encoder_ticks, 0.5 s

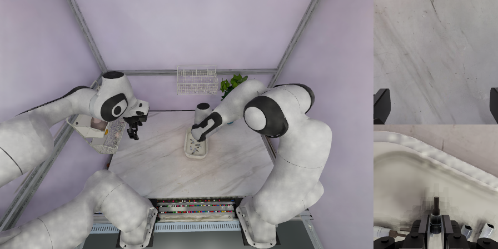R joints 23 23 7 -133 -7 156 62, 447 -42 37, 0 0 -100, -95 -32 0, 11. L joints -35 -48 31 -154 24 109 24, 324 303 301, -1 0 -100, -100 1 1, 85. Camera -117 53 893, 63 -1 -77, -1 -100 0
2305,2313,2127,537,1972,3818,2749,11,1652,1501,2396,290,2316,3286,2325,85

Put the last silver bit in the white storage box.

2305,2313,2127,538,1972,3818,2749,24,1652,1501,2396,290,2316,3286,2325,85
